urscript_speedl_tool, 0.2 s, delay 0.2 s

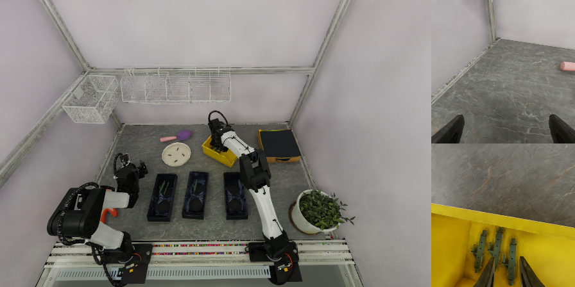R 22 829 650, 1 90 44, 90 18 -39, 29. L -434 781 493, -39 31 87, 92 3 40, 92. Camera 877, -1 78 63, 100 1 0

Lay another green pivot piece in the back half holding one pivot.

speedl(in_tool([-0.013, 0.015, 0.039, -0.02, -0.04, 0.05]), a=5) # right
rq_move(174) # right
speedl(in_tool([0.000, 0.000, 0.000, 0.00, 0.00, 0.00]), a=5) # left
rq_move(0) # left
